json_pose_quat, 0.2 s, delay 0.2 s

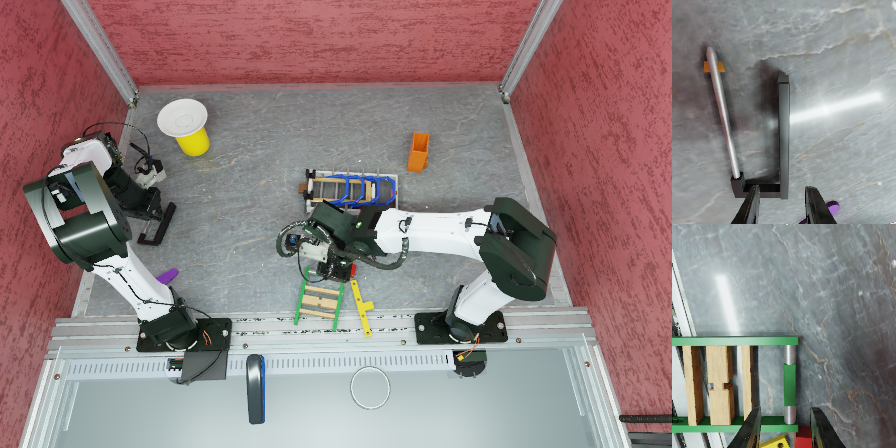R 132 -8 67, 7 33 -94, 98 -21 0, 35. L 276 409 58, -4 -14 -99, -21 -97 14, 29. Camera -195 -17 917, 46 -2 -89, -3 -100 0
{"right": {"position": [0.132, -0.008, 0.067], "rotation": [0.110, -0.767, -0.618, -0.134], "gripper": 0.035}, "left": {"position": [0.276, 0.409, 0.058], "rotation": [0.072, 0.992, -0.106, -0.010], "gripper": 0.029}}

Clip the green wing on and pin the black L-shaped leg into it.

{"right": {"position": [0.131, -0.008, 0.067], "rotation": [0.109, -0.768, -0.617, -0.134], "gripper": 0.034}, "left": {"position": [0.279, 0.405, 0.036], "rotation": [0.066, 0.992, -0.111, -0.002]}}
